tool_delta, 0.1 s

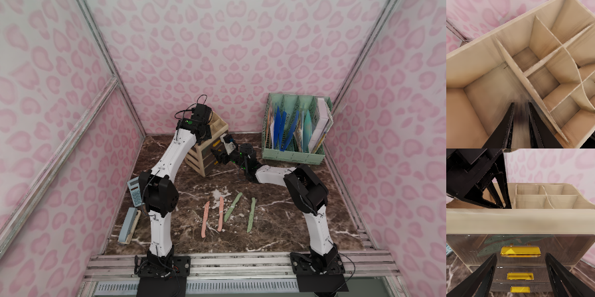R -33 695 595, -75 8 66, 66 0 75, 75. L -120 640 619, -10 78 62, 98 -2 19, 23. Camera 884, -1 77 64, 100 1 0

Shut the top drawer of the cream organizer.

R501498511499500501501 L490498511502496502500
